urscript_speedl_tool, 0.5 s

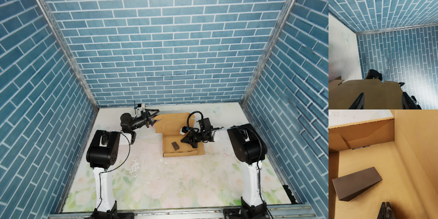R 90 841 527, -81 57 15, 18 0 98, 0. L -60 656 598, 90 -10 42, -5 -99 -12, 49. Camera 857, -2 72 69, 100 3 0

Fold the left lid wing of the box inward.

speedl(in_tool([-0.001, 0.000, -0.001, 0.00, 0.00, 0.00]), a=5) # right
rq_move(255) # right
speedl(in_tool([-0.028, 0.003, -0.019, 0.01, 0.41, -0.04]), a=5) # left
rq_move(118) # left
